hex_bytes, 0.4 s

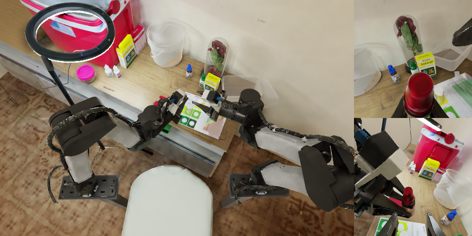R 65 648 413, -86 12 49, 42 -35 83, 37. L 14 700 448, 62 9 78, 75 22 -62, 27. Camera 827, -1 89 46, 100 1 0

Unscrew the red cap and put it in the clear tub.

8067E290F88C7E08289B380E7F280580C80D801DDB
